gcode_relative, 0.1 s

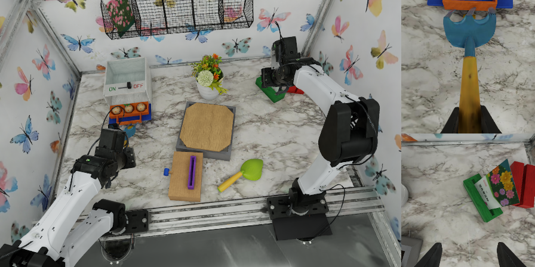R 435 -293 185, 60 -7 -80, -7 -100 4, 65. L 208 273 109, 55 4 -84, 6 -100 0, 24. Camera -170 22 860, 51 -3 -86, -9 -100 -3

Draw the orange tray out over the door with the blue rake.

T1 G91 G1 X0.0 Y0.0 Z0.0 A0.0 B0.0 C0.0 S65.2
T2 G91 G1 X4.3 Y0.6 Z2.2 A0.1 B0.1 C0.1 S0.0
